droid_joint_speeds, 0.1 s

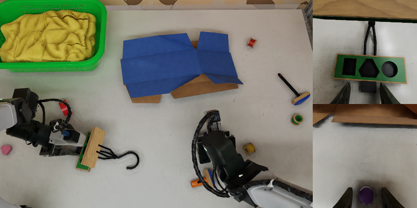R joints 38 75 16 12 20 18, 264 -173 23, 72 13 -68, 20 -98 2, 44. L joints 5 101 48 -49 42 110, 231 211 20, -11 -68 -72, -99 17 -1, 45. Camera 14 -27 834, 40 1 -92, 0 -100 -1

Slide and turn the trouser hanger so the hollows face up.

[0.01, -0.01, 0.01, -0.02, -0.01, 0.01, 0.53, -0.01, 0.01, 0.02, 0.00, 0.00, -0.01, 0.53]
